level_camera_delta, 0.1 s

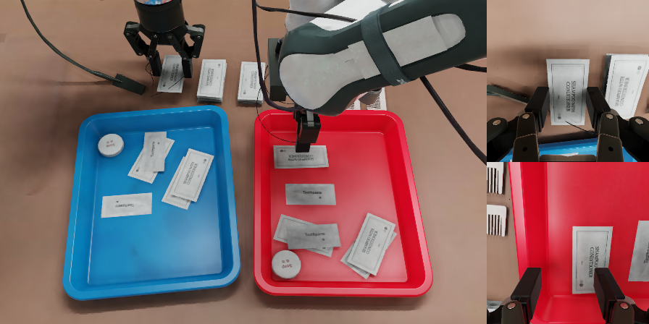R 92 655 454, 0 100 0, 1 0 -100, 55. L -143 665 603, 0 100 -1, 100 0 -7, 45. Camera 702, -1 86 51, 100 1 0

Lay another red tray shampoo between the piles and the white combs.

R501512482500500500501 L501510502500500500489
